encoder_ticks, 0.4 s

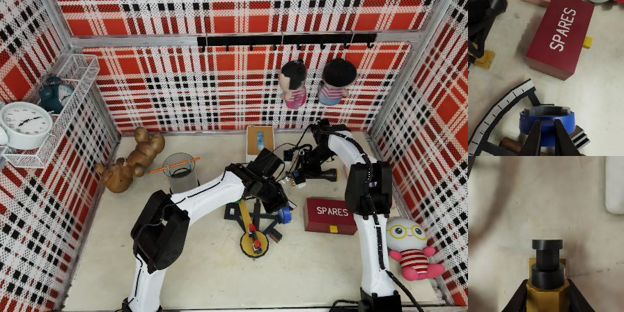R joints 5 142 125 -69 -26 -83, 490 -193 47, 2 43 -90, 100 -4 0, 36. L joints -46 115 93 -35 21 23, 313 -103 138, 9 -61 -79, -97 -24 6, 12. Camera -124 52 898, 64 0 -77, -1 -100 -1
2106,3668,3466,1268,1755,1106,36,1529,3358,3101,1653,2282,2311,12

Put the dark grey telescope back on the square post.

2106,3672,3475,1263,1760,1106,0,1609,3487,3271,1493,2505,2293,0
